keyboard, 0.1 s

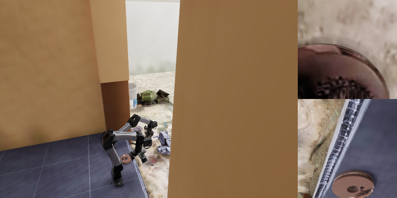R -102 1081 1153, -14 98 17, -78 0 -63, 92. L -4 1334 1760, -9 98 16, 88 1 47, 42. Camera 1357, 0 42 91, 100 0 0

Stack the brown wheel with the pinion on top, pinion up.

L> r2 x42
